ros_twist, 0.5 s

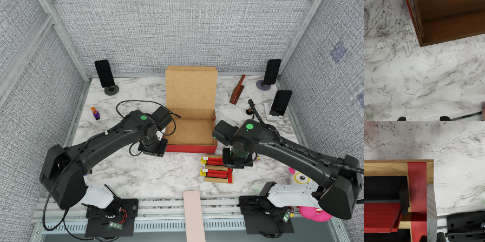R 122 -175 127, -1 -5 -100, -12 -99 6, 6. L 184 122 116, 0 -11 -99, -25 -96 10, 28. Camera -144 30 856, 55 -1 -84, -2 -100 0

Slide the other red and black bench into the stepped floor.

right_twist: {linear: {x: 0.029, y: 0.084, z: -0.032}, angular: {x: -0.01, y: 0.00, z: 0.00}}
right_gripper: {position: 0.000}
left_twist: {linear: {x: 0.001, y: 0.003, z: 0.001}, angular: {x: 0.01, y: 0.00, z: 0.02}}
left_gripper: {position: 0.027}
